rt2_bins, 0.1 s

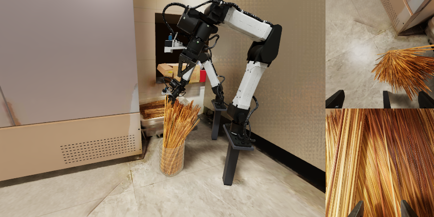R 419 -310 262, 62 24 -74, 43 -90 6, 46. L 280 274 605, 46 -1 -89, -2 -100 0, 94. Camera 252 908 681, 15 -92 -35, -99 -16 0

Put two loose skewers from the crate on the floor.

0 129 126 127 130 129 130 133 128 128 128 128 128 128 0
